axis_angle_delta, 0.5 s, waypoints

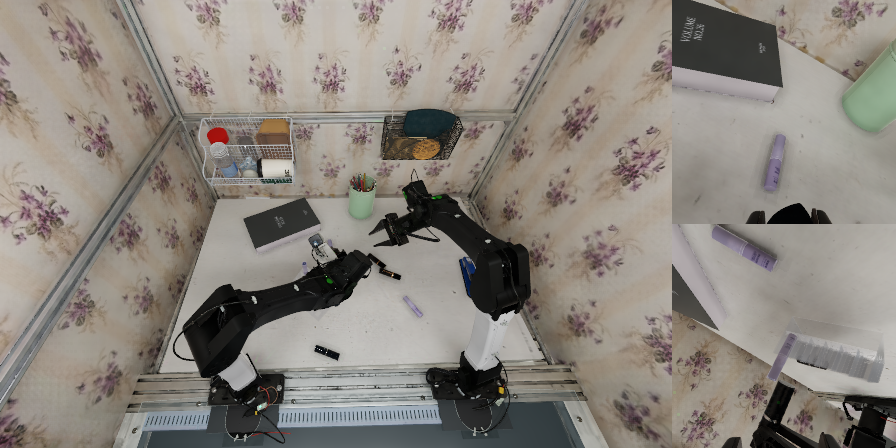R 381 -71 179, 5 74 -67, -82 -36 -45, 38. L 333 77 177, 89 16 -42, 34 -86 38, 20. Camera -135 70 879, 64 -2 -77, -2 -100 1

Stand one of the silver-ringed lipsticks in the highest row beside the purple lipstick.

right position: -3.9 5.3 0.7; rotation: 0.03 -0.81 0.58 54.9; gripper: 3.9
left position: -2.3 6.0 -2.5; rotation: 0.94 0.34 0.05 20.9; gripper: 1.4
